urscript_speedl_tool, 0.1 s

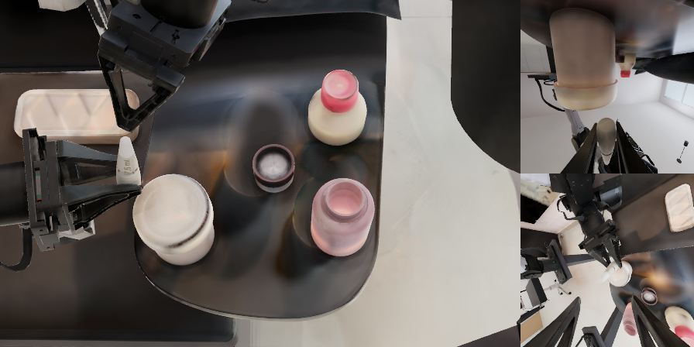R -119 494 296, -41 84 -36, 23 48 84, 65. L -156 601 268, 96 18 21, -22 1 98, 22. Camera 1328, -4 91 41, 100 5 0

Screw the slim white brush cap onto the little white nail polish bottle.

speedl(in_tool([0.021, -0.015, -0.004, -0.29, -0.28, -1.74]), a=5) # right
rq_move(71) # right
speedl(in_tool([0.000, 0.000, 0.000, 0.00, 0.00, 0.00]), a=5) # left
rq_move(255) # left
